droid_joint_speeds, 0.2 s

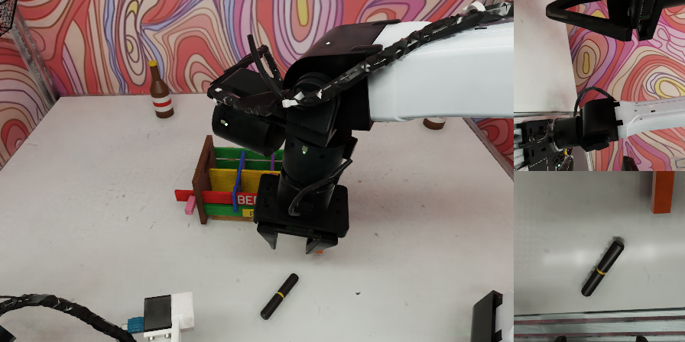R joints 61 84 70 -69 0 70, 131 -69 129, 5 8 -100, -15 -98 -9, 39. L joints -118 98 21 79 -65 -73, -15 -46 147, 60 -80 0, -21 -16 96, 30. Camera -127 -34 495, 74 2 -68, 0 -100 -3

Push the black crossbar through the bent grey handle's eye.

[-0.13, -0.13, -0.15, 0.16, -0.09, -0.83, 0.58, 0.00, 0.00, 0.00, 0.00, 0.00, 0.00, 0.69]
